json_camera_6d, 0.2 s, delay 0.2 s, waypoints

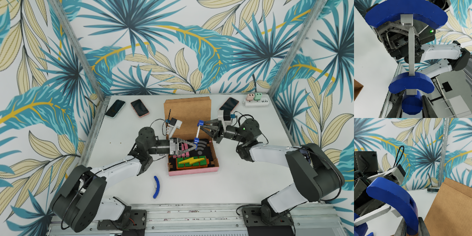R 105 30 734, -97 -25 5, 23 -77 60, 13. L 62 112 690, 100 -2 0, 0 -15 -99, 23. Camera 859, -2 -62 -78
{"right": {"position": [0.105, 0.030, 0.734], "rotation": [0.112, -0.588, -0.801, 0.230, -0.769, 0.597], "gripper": 0.013}, "left": {"position": [0.062, 0.112, 0.690], "rotation": [-0.022, -0.988, 0.153, -0.005, -0.153, -0.988], "gripper": 0.023}}

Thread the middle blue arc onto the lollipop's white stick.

{"right": {"position": [0.106, 0.028, 0.732], "rotation": [0.117, -0.583, -0.804, 0.234, -0.770, 0.593], "gripper": 0.006}, "left": {"position": [0.062, 0.112, 0.690], "rotation": [-0.015, -0.988, 0.153, -0.005, -0.153, -0.988], "gripper": 0.016}}
